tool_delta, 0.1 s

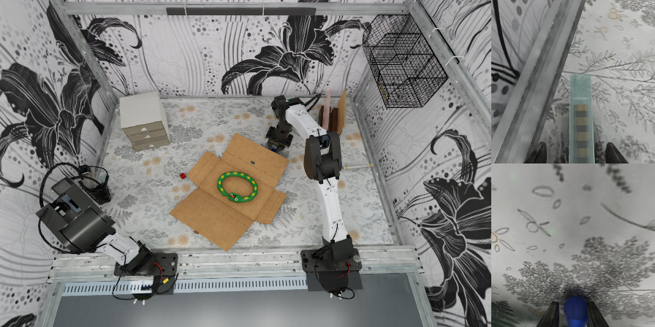R 132 919 602, -20 98 -10, 92 15 -37, 24. L -536 914 408, -20 74 64, 95 0 30, 46. Camera 936, 1 87 50, 100 -2 0

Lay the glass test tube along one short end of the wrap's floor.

R501500500500500500476 L494503501500499499499
